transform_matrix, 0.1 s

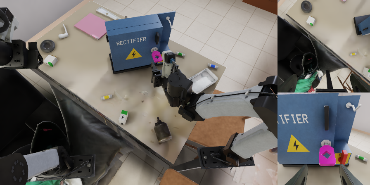R 349 -68 156, 97 19 -14, 19 -98 -2, 56. L 266 359 304, 46 2 -89, 2 -100 -1, 92. Camera -60 53 693, 46 -5 -88, -6 -100 2
right matrix: 0.144 0.189 0.971 0.349 0.013 -0.982 0.189 -0.068 0.989 -0.015 -0.144 0.156; gripper: 0.056
left matrix: 0.885 0.021 0.465 0.266 0.013 -1.000 0.020 0.359 0.465 -0.012 -0.885 0.304; gripper: 0.092

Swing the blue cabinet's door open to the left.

right matrix: 0.146 0.175 0.974 0.344 -0.006 -0.984 0.178 -0.074 0.989 -0.032 -0.142 0.156
left matrix: 0.885 0.021 0.466 0.266 0.013 -1.000 0.020 0.359 0.466 -0.012 -0.885 0.304
